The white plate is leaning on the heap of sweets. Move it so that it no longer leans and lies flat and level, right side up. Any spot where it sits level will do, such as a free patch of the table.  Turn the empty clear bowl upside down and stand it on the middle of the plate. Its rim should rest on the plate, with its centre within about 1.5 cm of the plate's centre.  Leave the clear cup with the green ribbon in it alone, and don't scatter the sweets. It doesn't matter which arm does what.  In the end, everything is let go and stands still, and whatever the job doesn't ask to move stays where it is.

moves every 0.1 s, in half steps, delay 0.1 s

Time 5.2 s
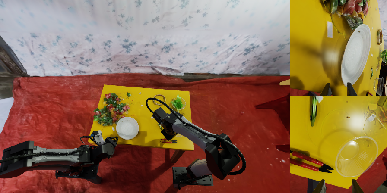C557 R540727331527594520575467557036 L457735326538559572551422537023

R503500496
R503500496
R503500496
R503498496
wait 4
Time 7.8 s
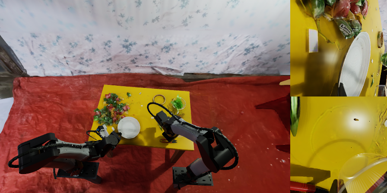C557 R543740333529594520573465558004 L463738335539558571551422536002

R498498502 L504480499498502500499
R498488502 L509464498
R493474503502498511497 L536454495497506495499
R489458504505494517497 L565450493497508493499
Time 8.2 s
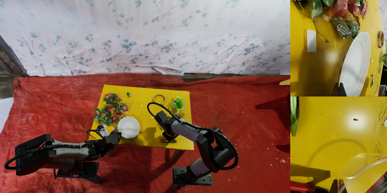C557 R544739334529594520574465558004 L463735335538559571552423536002

R484456507506494520497 L563464493495508493499
R476450507511488525497 L570484490495508493499
R472450508510484529497 L571498490495506493499
R474456509509486526497 L569502492495506493499
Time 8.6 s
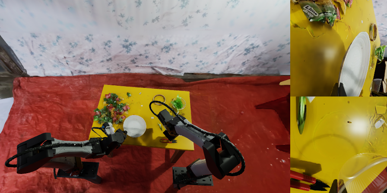C557 R542734334519595524575470560004 L473733334541561568554424536002

R467454510512482531497 L577498494497506485499
R459454512511480535497 L580498498500506480499
R450450516516476540497 L576510498498508479499
R443450519518476543497 L568514496499510477499
